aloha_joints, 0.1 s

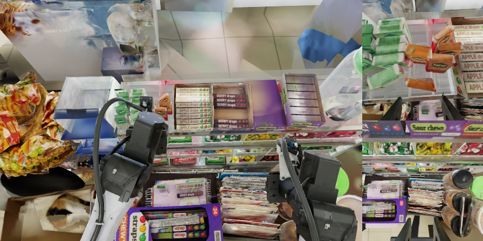R joints -14 77 99 -83 -6 -12, 276 -257 460, 50 0 -87, 0 -100 0, 27. L joints -24 97 110 -60 -14 -15, 420 69 465, 70 -4 -71, -6 -100 0, 49. Camera 140 -11 1132, 41 -1 -91, -3 -100 -1
[-0.425, 1.701, 1.916, -1.046, -0.246, -0.257, 0.54, -0.245, 1.343, 1.725, -1.454, -0.111, -0.211, 0.29]

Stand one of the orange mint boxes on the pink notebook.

[-0.412, 1.734, 1.954, -1.049, -0.229, -0.245, 0.53, -0.245, 1.343, 1.725, -1.454, -0.111, -0.211, 0.29]
